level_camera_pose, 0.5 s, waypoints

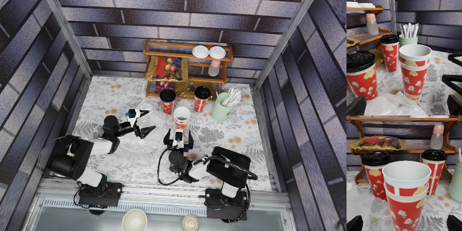R 51 833 419, 11 3 99, 99 -2 -11, 94. L -98 805 472, 92 1 39, 39 -2 -92, 94. Camera 1002, 2 85 53, 100 -2 0
R513708355511503599599498489094 L476701368592501539539498408094

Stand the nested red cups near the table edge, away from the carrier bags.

R514715355512503599599498488095
